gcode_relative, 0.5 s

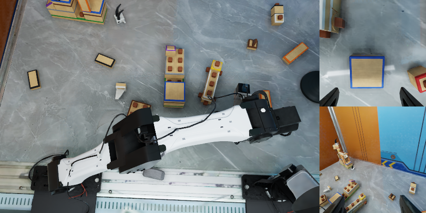R 248 -339 361, 80 60 -10, 58 -80 -12, 71. L 164 -166 65, 26 -5 -96, -11 -99 2, 84. Camera -30 42 792, 32 0 -95, 4 -100 1

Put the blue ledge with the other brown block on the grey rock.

T1 G91 G1 X0.0 Y0.0 Z0.0 A0.0 B0.0 C0.0 S71.6
T2 G91 G1 X4.3 Y3.1 Z-9.5 A0.1 B0.0 C-0.1 S84.9
